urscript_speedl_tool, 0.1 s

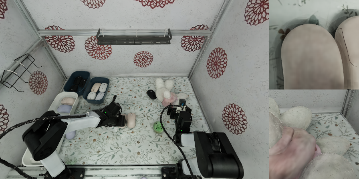R 281 673 422, 18 24 95, 98 -7 -16, 91. L -91 769 354, 37 88 29, 93 -34 -13, 61. Camera 796, 0 77 64, 100 0 0

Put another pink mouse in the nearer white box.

speedl(in_tool([0.000, 0.000, 0.000, 0.00, 0.00, 0.00]), a=5) # right
rq_move(0) # right
speedl(in_tool([0.007, -0.003, -0.032, 0.00, 0.00, 0.00]), a=5) # left
rq_move(130) # left
